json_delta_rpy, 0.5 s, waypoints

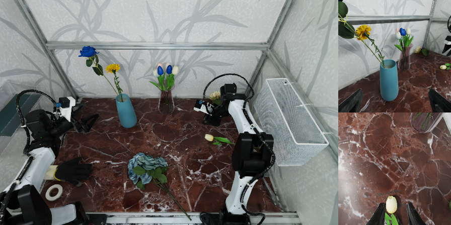R 435 -246 161, 26 44 -86, 93 -35 10, 28. L 378 282 299, 76 -64 -10, -65 -76 2, 95. Camera -115 -63 885, 64 0 -77, 0 -100 0

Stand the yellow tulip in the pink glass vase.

{"right": {"position": {"x": -22.3, "y": -64.2, "z": -53.7}, "rotation": {"roll": -8.9, "pitch": 9.6, "yaw": 2.2}}, "left": {"position": {"x": -1.0, "y": -0.6, "z": -0.3}, "rotation": {"roll": 0.1, "pitch": 0.0, "yaw": -0.4}}}
